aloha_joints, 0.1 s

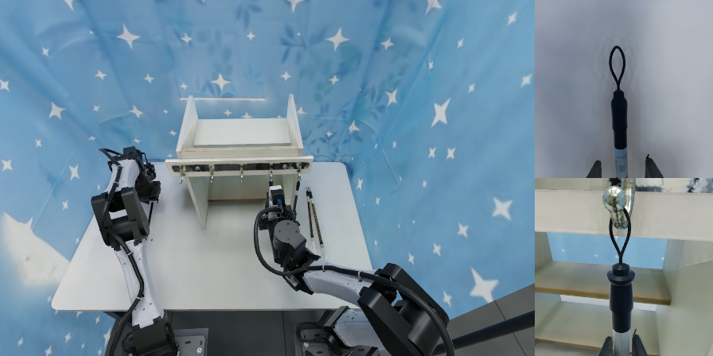R joints 40 73 24 51 33 -2, 339 -65 233, 99 12 2, 12 -99 2, 11. L joints 17 145 127 -65 2 14, 497 378 14, 13 1 -99, 5 -100 -1, 28. Camera -120 -27 849, 65 -4 -76, -5 -100 1
[0.297, 2.532, 2.221, -1.140, 0.037, 0.243, 0.30, 0.699, 1.283, 0.418, 0.884, 0.583, -0.027, 0.12]

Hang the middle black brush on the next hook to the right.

[0.297, 2.532, 2.221, -1.140, 0.037, 0.243, 0.28, 0.698, 1.283, 0.418, 0.886, 0.582, -0.027, 0.00]
